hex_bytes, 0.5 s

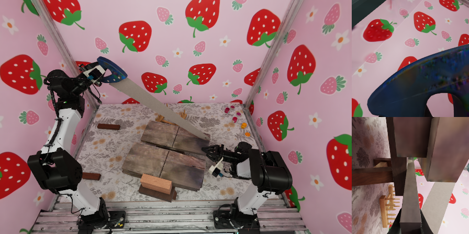R 143 722 402, -96 0 27, 0 -100 -1, 19. L -306 357 615, 62 -26 74, 52 84 -15, 27. Camera 871, 0 75 66, 100 0 0

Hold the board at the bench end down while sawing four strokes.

800800800800800800FFF84F796843931787957FFF
